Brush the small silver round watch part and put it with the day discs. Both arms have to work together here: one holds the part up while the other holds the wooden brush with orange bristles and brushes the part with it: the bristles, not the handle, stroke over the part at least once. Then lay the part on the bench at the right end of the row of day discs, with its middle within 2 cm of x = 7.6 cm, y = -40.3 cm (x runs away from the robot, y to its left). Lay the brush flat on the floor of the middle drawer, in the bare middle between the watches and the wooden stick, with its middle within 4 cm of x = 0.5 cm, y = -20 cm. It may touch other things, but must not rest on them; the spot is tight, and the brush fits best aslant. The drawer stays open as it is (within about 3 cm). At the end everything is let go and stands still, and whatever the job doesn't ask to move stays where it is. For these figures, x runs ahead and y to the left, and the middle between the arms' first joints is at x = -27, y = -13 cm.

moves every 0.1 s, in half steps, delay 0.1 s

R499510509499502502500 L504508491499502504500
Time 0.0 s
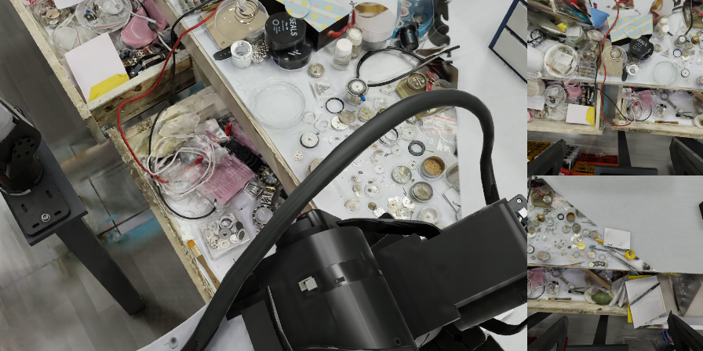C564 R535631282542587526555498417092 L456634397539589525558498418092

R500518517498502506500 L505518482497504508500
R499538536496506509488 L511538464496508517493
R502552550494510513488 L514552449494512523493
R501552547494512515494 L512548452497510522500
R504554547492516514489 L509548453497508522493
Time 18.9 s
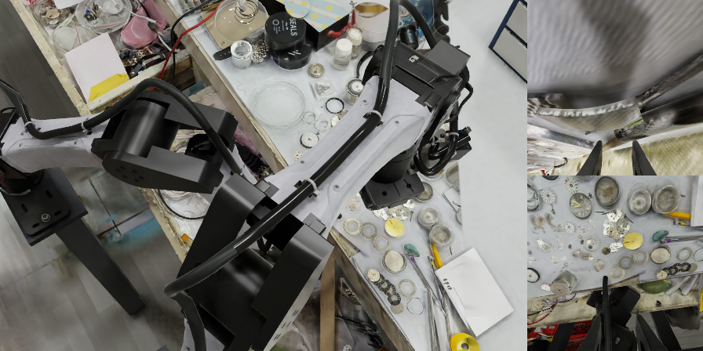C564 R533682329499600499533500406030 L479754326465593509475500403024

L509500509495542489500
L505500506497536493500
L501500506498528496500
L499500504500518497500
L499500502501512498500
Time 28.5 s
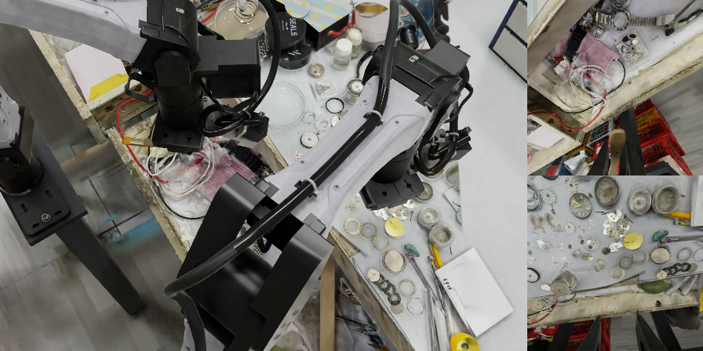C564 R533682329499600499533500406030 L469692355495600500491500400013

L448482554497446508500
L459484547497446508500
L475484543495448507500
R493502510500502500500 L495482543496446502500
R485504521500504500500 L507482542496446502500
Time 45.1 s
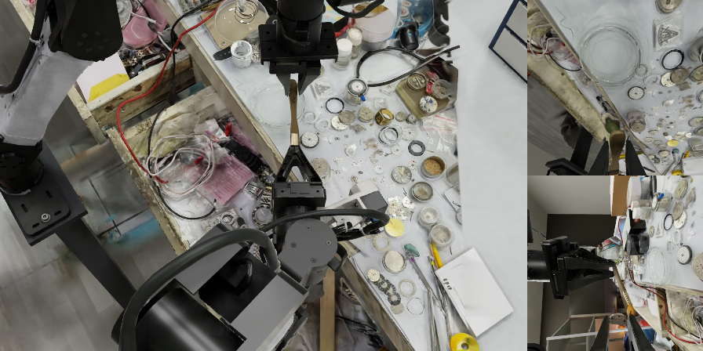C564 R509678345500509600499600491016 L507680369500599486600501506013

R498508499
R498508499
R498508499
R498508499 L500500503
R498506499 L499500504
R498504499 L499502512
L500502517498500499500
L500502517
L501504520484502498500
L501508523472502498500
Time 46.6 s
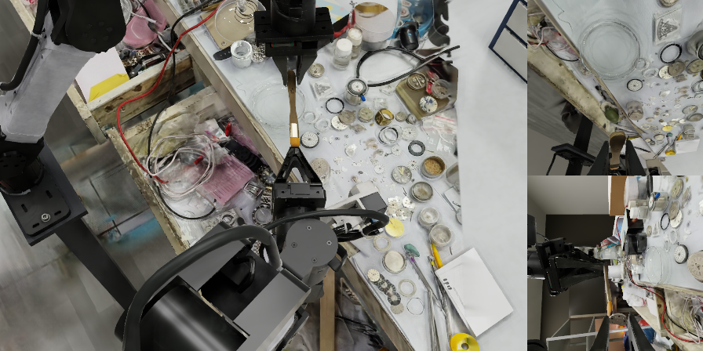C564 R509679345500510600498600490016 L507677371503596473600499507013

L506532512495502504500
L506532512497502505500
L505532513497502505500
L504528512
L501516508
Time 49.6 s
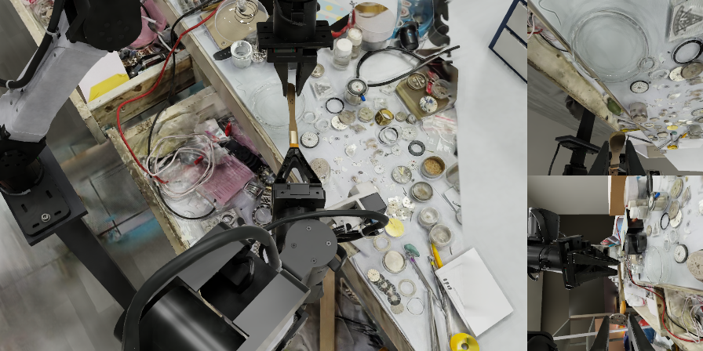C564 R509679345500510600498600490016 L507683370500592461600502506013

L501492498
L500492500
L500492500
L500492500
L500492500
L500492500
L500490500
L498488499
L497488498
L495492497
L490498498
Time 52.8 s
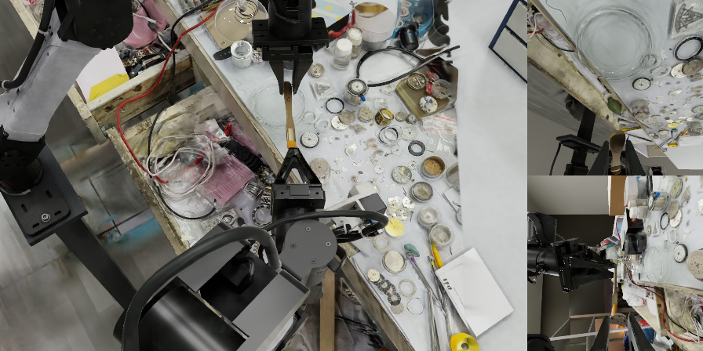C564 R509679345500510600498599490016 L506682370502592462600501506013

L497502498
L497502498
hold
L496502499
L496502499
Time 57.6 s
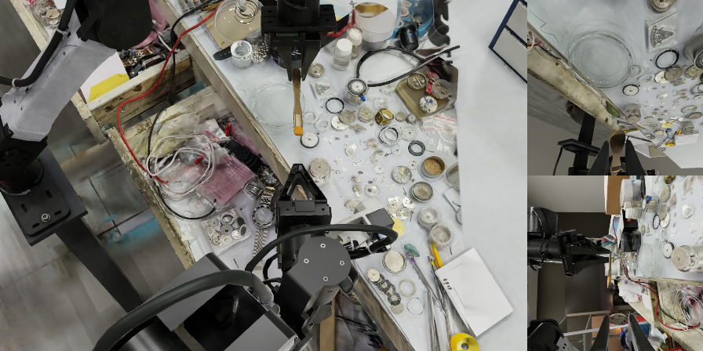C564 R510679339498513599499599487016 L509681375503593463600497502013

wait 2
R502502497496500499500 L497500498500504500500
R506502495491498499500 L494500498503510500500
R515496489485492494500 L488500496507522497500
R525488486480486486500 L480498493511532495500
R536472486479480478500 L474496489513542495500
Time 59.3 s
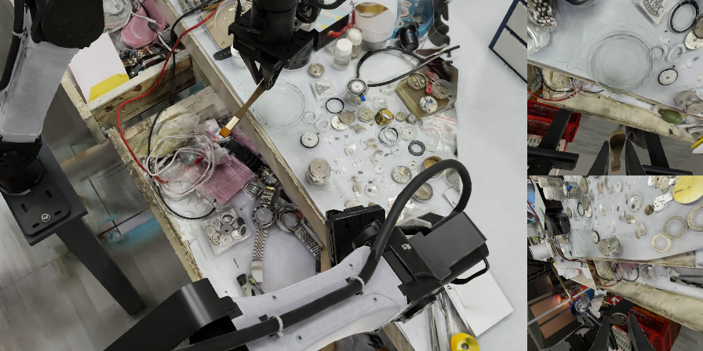C564 R521683321475570567516571431016 L497682374493598484579496438013

R564518464465468466500 L477478477516560487500
R563520459467466467500 L480482473514560488500
R564522454467466467500 L480482469512560489500
R563524452467464467500 L484484467511560488500
R563524449467464467500 L486486464510560490500
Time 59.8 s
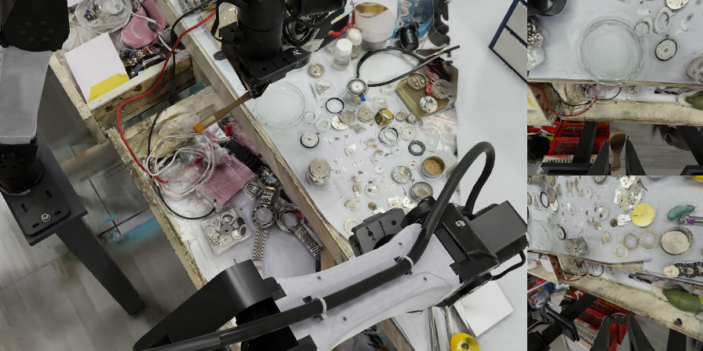C564 R530685313477586545540551424016 L493681370494600493552497415013

R561524448466462469500 L489488460509560491500
R561522445465462470500 L491490457506560492500
R561522445465462470500 L495494452504560491500
R561522445465464470500 L495494448503560492500
R560524442464464472500 L496494446503560492500
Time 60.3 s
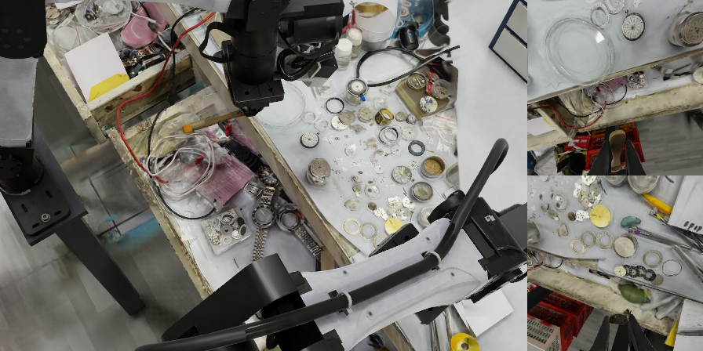C564 R538688303485596523564527428016 L492683363494600498519499402013

R560528442462464474500 L499494446500560493500
R554542450467468477500 L498494447500560493500
R548554460472474480500 L498496447500560493500
R530562472479484488500 L497496444500560493500
R509568477484492498500 L497496444499560492500
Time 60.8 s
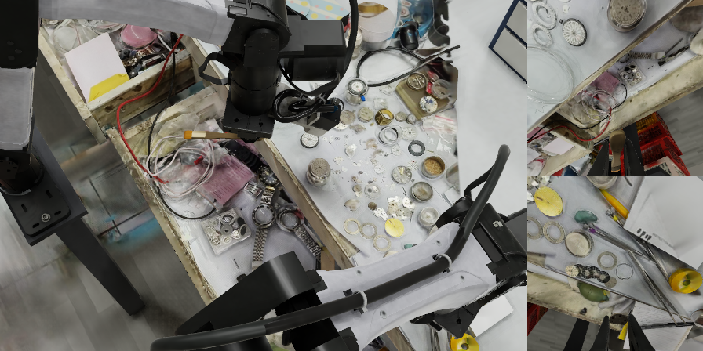C564 R547694295498600505580504440016 L493686353494600499482498402013

R503556485489496502500 L497496444499560492500
R502544490490498503500 L495496445497560493500
R503530492493500503500 L496496443497560493500
R505524493494500501500 L497498444497560493500
R503522495 L497502444499558492500
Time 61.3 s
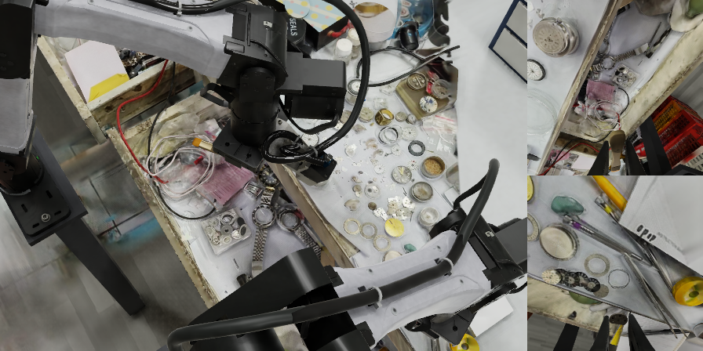C564 R548700293499600502581502442016 L493688344495600500449497414013

R502520494494502501500 L497506444497558493500
R502520494493502503500 L497514444497558493500
R503518495 L499518446499558492500
R502516497 L499530446499558492500
R503508500 L499536446497558490500
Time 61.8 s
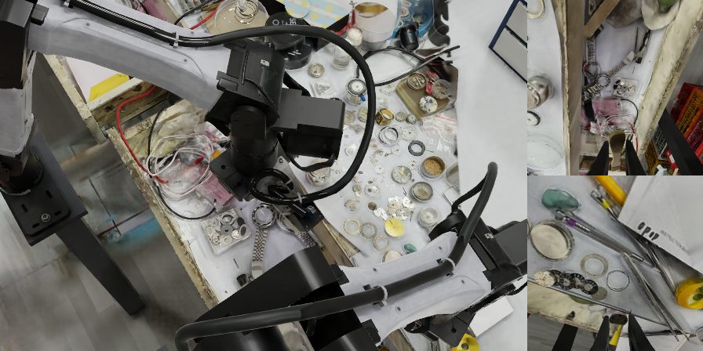C564 R547702292498600500582501442016 L495691334500600500422499437013

R504502501 L504552446495556489500
L505564447494556488500
L506576450494552488500
R502498504 L503584451492550487500
R502496504 L495570455491540491500
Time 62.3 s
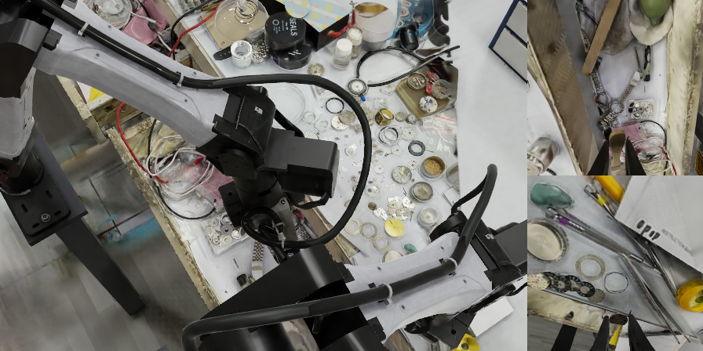C564 R548703292498600498581501442016 L501703326513599497407511465013

R503496502 L493568454490540493500
R503496502 L498572450490540490500
R503496502 L496568453490538493500
R503498502 L487576459491532499500
R503498502 L491580464490528498500
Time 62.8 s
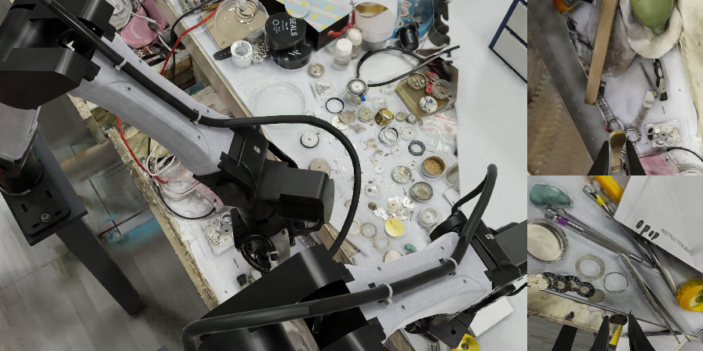C564 R548703292498600498581501441016 L505716321522597490403520485013

R503496502 L490582469491524499500
R503498502 L480562473493518503500
L482550477492514504500
L486542478493510503500
L487544481492508504500
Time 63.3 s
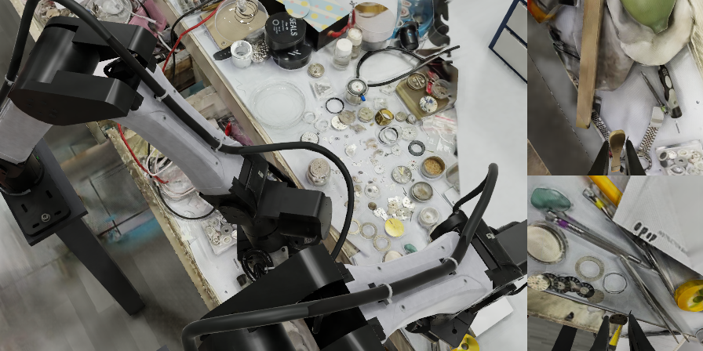C564 R548702292498600499581501441016 L507729319523596487403523493013

L484540484492506504500
L487532484493506503500
L487524484493504503500
L484518484493504503500
L486516485493504503500
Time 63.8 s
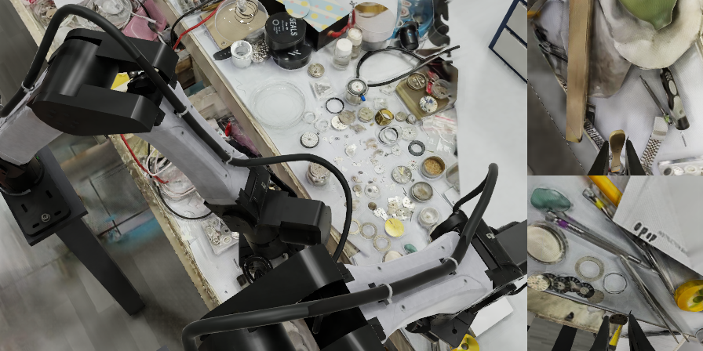C564 R548703292498600499581501441016 L507736319523596487403522495013

L486518485493504503500
L485524487494504505500
L485524487492504504500
L487514484493504503500
L491506481493504500500
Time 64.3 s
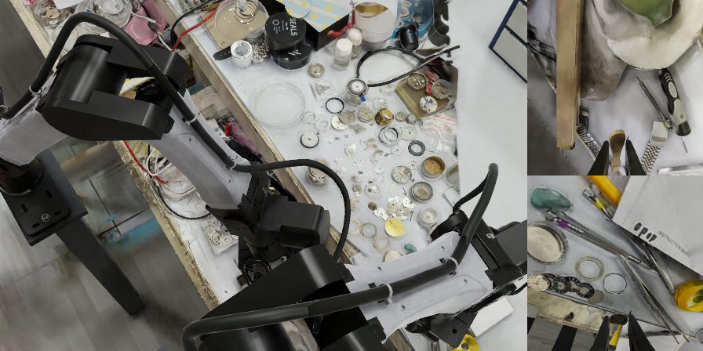C564 R548703292498600499581501441016 L506739319522597487402521495013

L490502483492504501500
L489502485493504503500
L487504484493504503500
L487504484493504503500
L488504489493504503500
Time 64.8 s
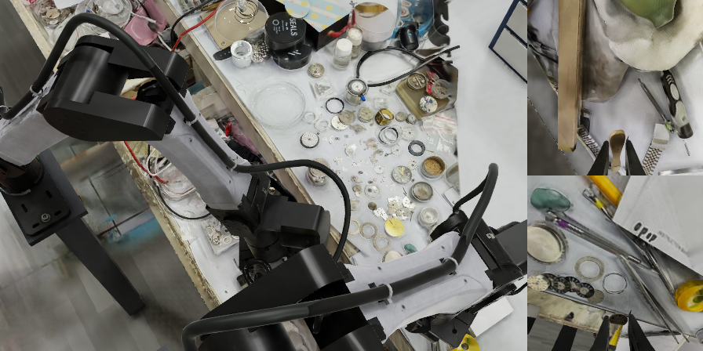C564 R548703292498600499581501441016 L507739318522596486403522495013

L490502493
L495500494
hold
hold
hold
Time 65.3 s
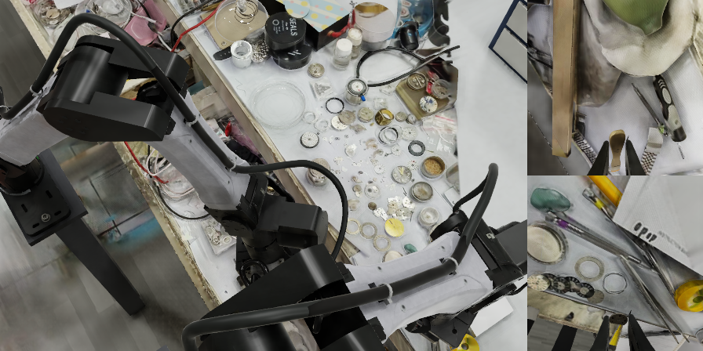C564 R548703292498600499581501441016 L505740317521596483402520496013

hold
L502502501
R500502500 L502506501
R500506500 L502516501
R500510500 L499528502
R497514498 L496536502
R495516497 L498536503
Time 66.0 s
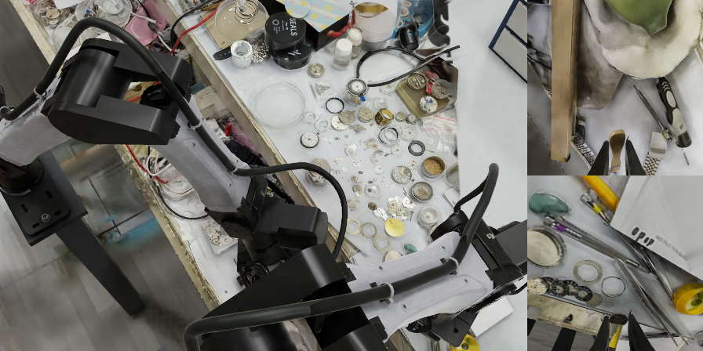C564 R549703293499600499581500441016 L506742317522596482402522496013

R491518496 L497536505
R487522494 L495538507
R486524492 L497536505
R481524492498500506500 L498532503
R478524489497498508500 L502524504
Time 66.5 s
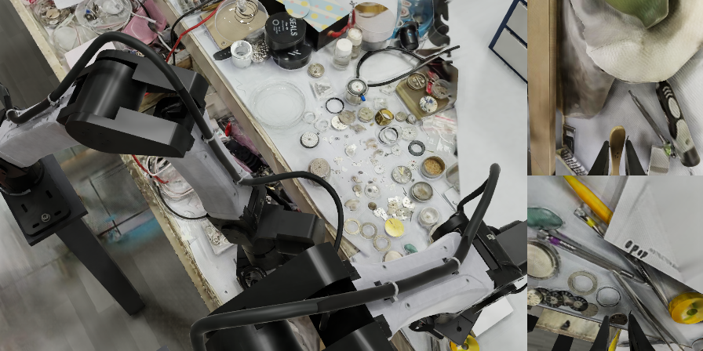C564 R551704294502600500581499441016 L505748317521596482402521497010

R478520489497498508500 L509516504501496498505
R478520489497498508500 L513512502
R500500500500500500500 L500500500500500500505
L500500500500500500505
hold
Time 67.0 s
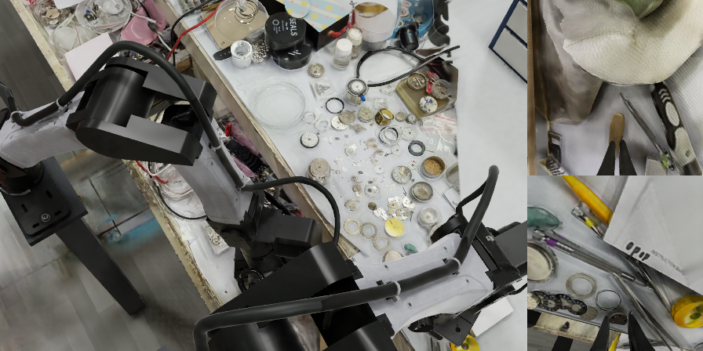C564 R551705294501600500581499441016 L504752317521596482402520497001

L502498501500500500505
hold
R498500499 L500490500500500500514
R497500498 L499484502500500500507
R492502497499498502500 L494462505500500500508
R487502494499498504500 L493440507500500497505
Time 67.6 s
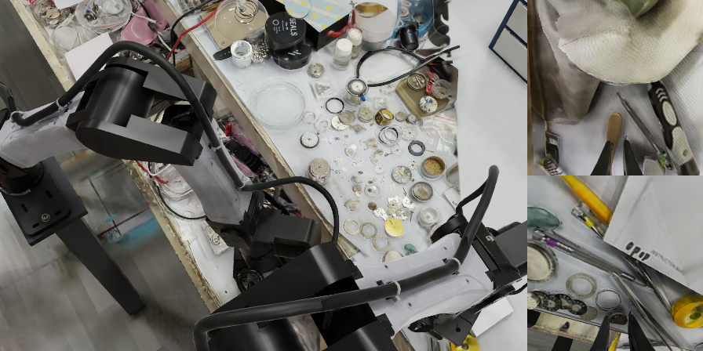C564 R551705294501600500581499441016 L503752317519597483402519497009

R486504492 L498410506499498494516
R483504493498498506500 L508390503497498490512
R480506491497498508500 L505384503497500490506
R481506492498498506500 L506412502499500492500
R483506493 L502416504497500493510
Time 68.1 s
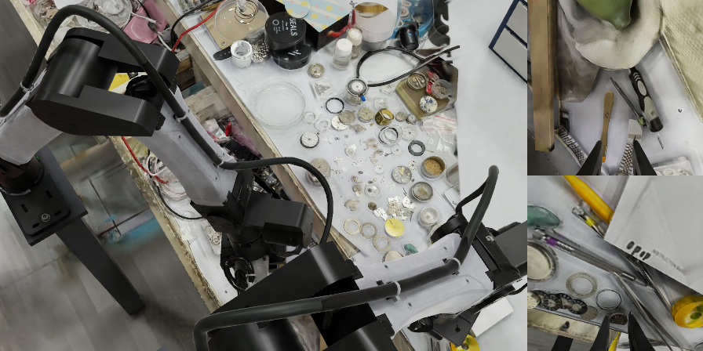C564 R551705293501600500581499441016 L499738318518597483402518498025

R483510493 L494414508499498494510
R483510493 L489400509499498494505
R481512492498498506500 L503412507499498492500
R481512492498498506500 L496414509499498492505
R481514492498498506500 L481418516499498494505
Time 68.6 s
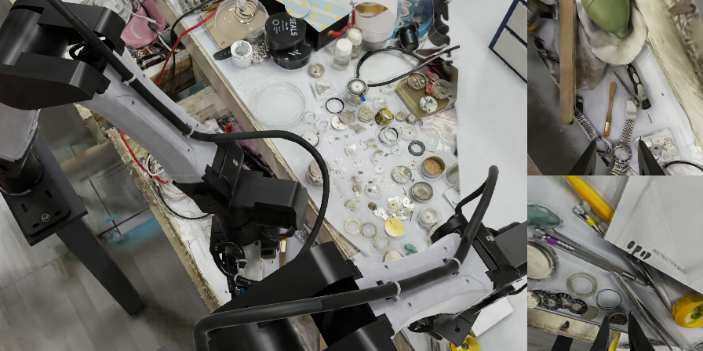C564 R550705293501600500581499442016 L496724319518597482402518498036

R481516492498498506500 L475406519499498494500
R481516492498500506500 L487420515499498492500
R481516492498500506500 L487430515499498492500
R480516491498500506500 L477442518
R480518491497500508500 L475446519
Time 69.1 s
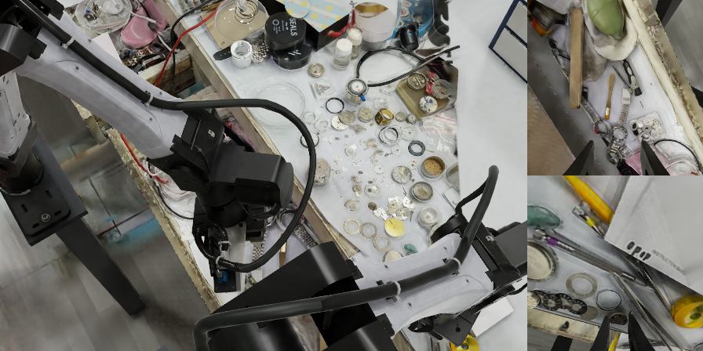C564 R551705294501600500581499442016 L490711321519597482402519498039

R480516491497500508500 L484448516499498494500
R485512494 L488454514499498494500
R488508496 L488462514
R492504497 L492470511
R492504497 L493472510
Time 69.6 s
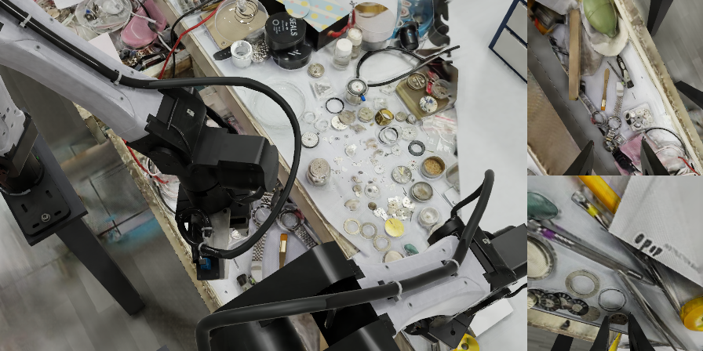C564 R549707293499600499581500442016 L486705323519597482402519498039

R494504498 L493474510
R494504498 L492470511
R494504498 L492468511
R494504498 L492470511
R494504498 L496476509
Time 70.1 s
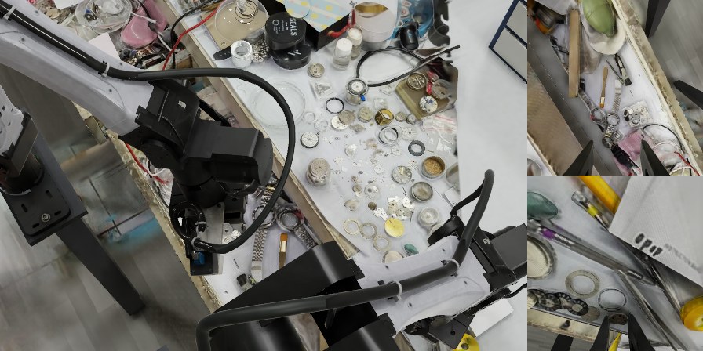C564 R549707293499600499581500442016 L484702324519597482402519498039

R494504498 L497482508
R496504499 L498484506
R496504499 L500484507
R496504499 L500482507
R496504499 L500484507
R496504499 L502486504
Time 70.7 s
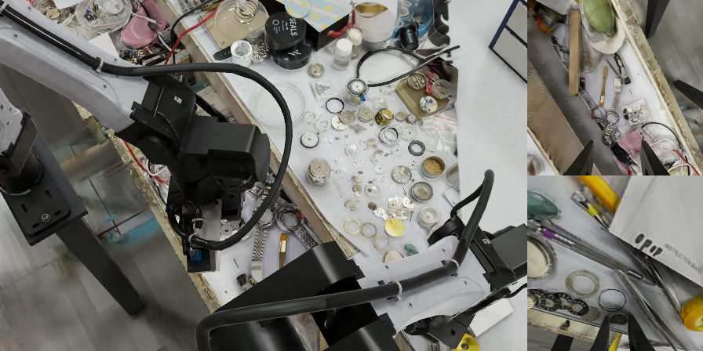C564 R549707293499600499581500442016 L484701324520596482402520498039

R496504499 L500492503
R496504499
R496504499
R496504499
R496504499
R496504499
R496502499499498502514
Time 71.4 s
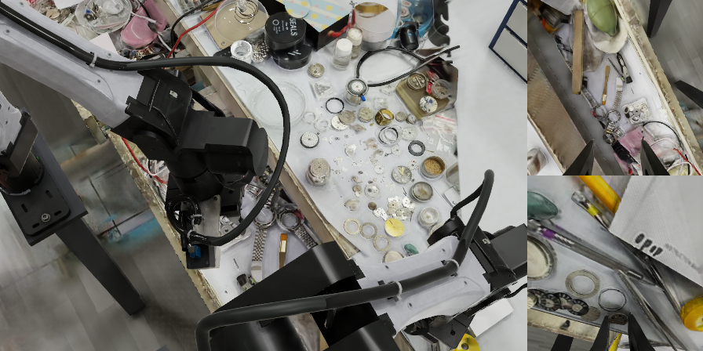C564 R549707293499600499581500442016 L484699325521596482402521497039

R496502499500498500508
hold
R502502494
R501502496
R501500496
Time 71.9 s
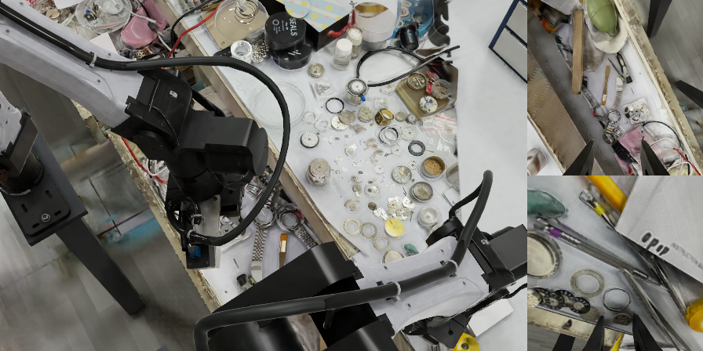C564 R548707293498600500581502442024 L484699325521596482402521497039

R501496496
R501492496
R501476496
R502462497
R502426497500500497507
R513390502502500490507
R532362510508500481510
R541350514511500474507
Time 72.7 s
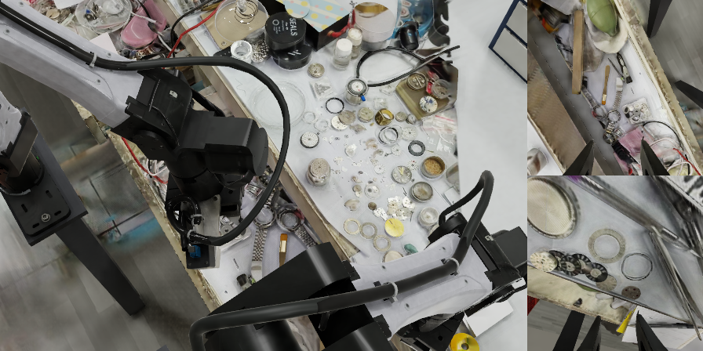C564 R541702290487599495581507442032 L484699325521596482402521497039

R540376513510500475506
R535404510509500477500
R531432507507500480500
R530444506507500480500
R531448507507500480500
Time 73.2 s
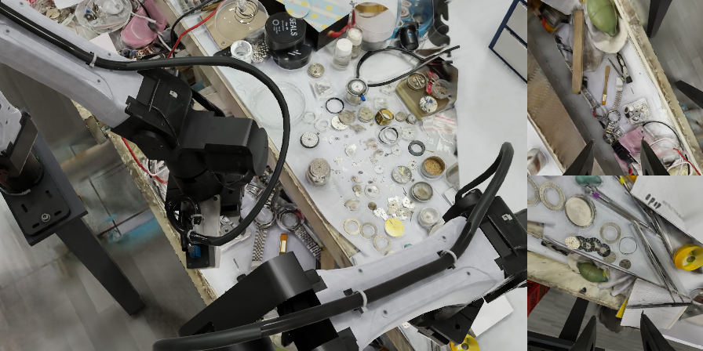C564 R543689290490599496581506442039 L484699325521596482402521497039

R530448509507500480500
R530448509507500480500
R529448508507500480500
R523458506506500485500
R515474503504500491500
R507492500
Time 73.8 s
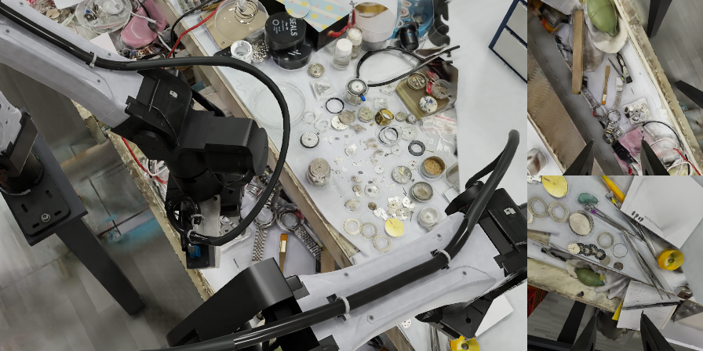C564 R546683292498600500581502442039 L484699325521596482402521497039

hold
hold
hold
hold
hold
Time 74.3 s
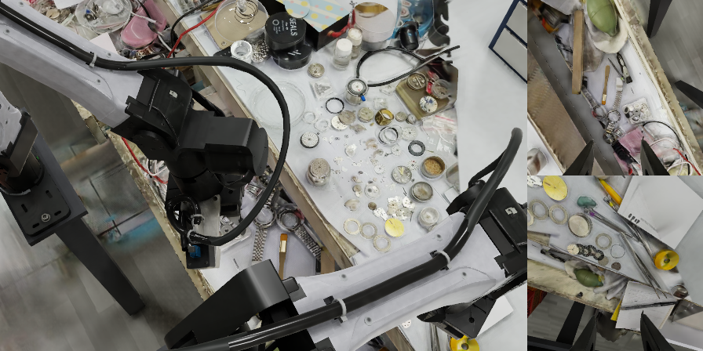C564 R547682292498600500581501442039 L484699325521596482402521497039

hold
hold
hold
hold
hold
